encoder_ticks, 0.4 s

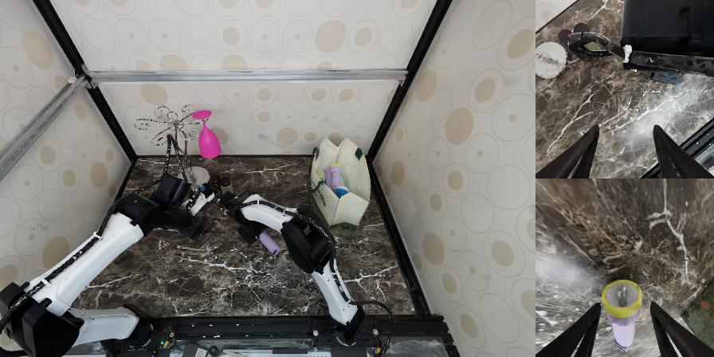R joints 46 127 100 -67 18 7, 318 -45 37, 18 -26 -95, 61 -73 31, 65. L joints -30 75 70 -56 5 9, 271 140 199, 37 -30 -88, -63 -77 0, 71. Camera -120 -59 878, 64 -2 -77, -1 -100 1
2575,3491,3183,1287,2256,2132,65,1704,2903,2844,1413,2105,2155,71

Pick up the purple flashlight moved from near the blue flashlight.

2576,3477,3263,1176,2260,2138,65,1704,2903,2844,1413,2105,2155,70
